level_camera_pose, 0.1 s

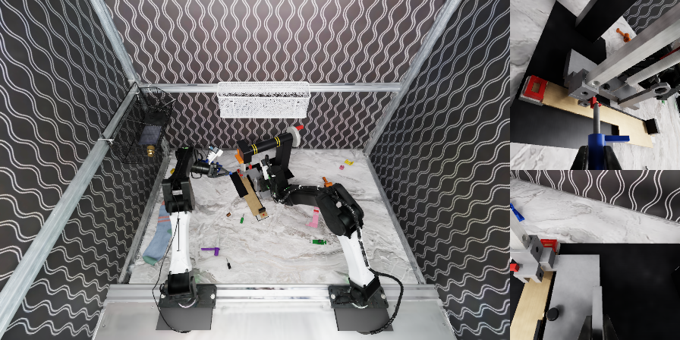R 39 832 632, -36 50 79, 91 0 42, 7. L -143 816 641, 92 38 6, 32 -66 -68, 13. Camera 900, 0 78 63, 100 0 0
R510708408464550579591500542007 L464704410592538506532434432013

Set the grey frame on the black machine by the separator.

R510706408464550579591499542000 L464704410592538506532434432000
